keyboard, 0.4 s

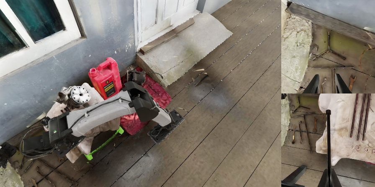R -307 640 160, -37 90 23, 62 6 78, 5. L -695 833 144, -43 88 22, 47 1 88, 29. Camera 1014, -1 85 52, 100 1 0

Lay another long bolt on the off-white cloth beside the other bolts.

R> a27 f28 w27 e4 x5
